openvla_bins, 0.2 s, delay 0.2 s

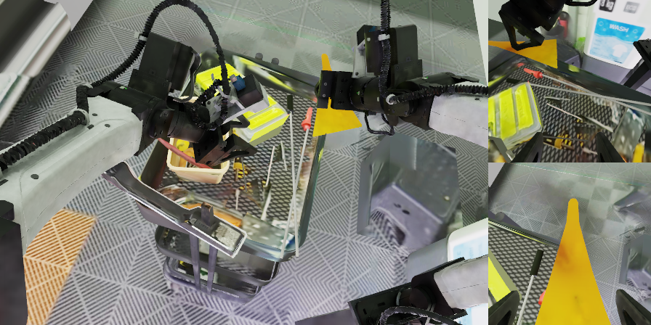R 195 -146 695, -17 -25 95, 98 3 19, 93. L 4 -43 578, 77 15 62, 19 87 -45, 52. Camera 639, 13 -46 -88

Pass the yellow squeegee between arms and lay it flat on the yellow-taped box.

128 127 131 128 128 128 255 128 128 128 128 128 128 141
